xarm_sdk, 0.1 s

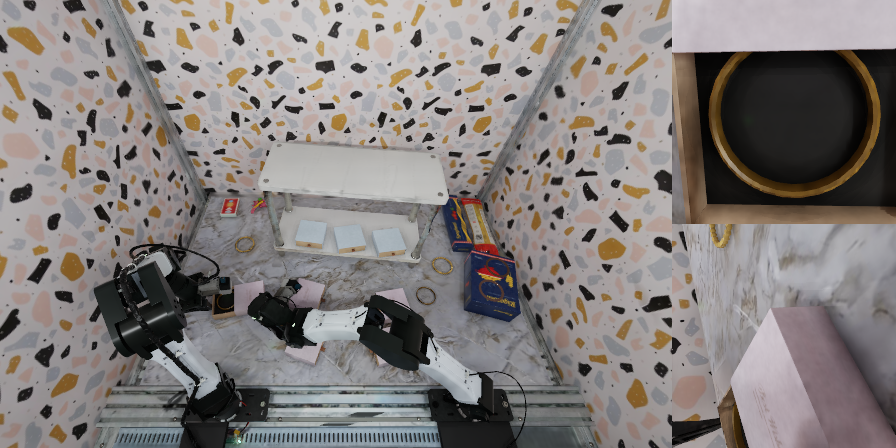R 268 268 47, 64 57 -52, -27 -46 -84, 1. L 272 421 34, 10 -25 -96, -98 -21 -5, 44. Camera -117 52 870, 64 -2 -77, -1 -100 2
right.set_servo_cartesian([267.9, 267.5, 46.9, -121.6, -7.9, -43.4])
right.set_gripper_position(13)
left.set_servo_cartesian([272.0, 421.3, 34.0, -177.0, -15.6, -78.8])
left.set_gripper_position(391)

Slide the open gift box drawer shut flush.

right.set_servo_cartesian([261.8, 256.1, 19.9, -126.4, -9.6, -41.9])
right.set_gripper_position(26)
left.set_servo_cartesian([275.9, 386.9, 30.5, -178.5, -19.8, -78.1])
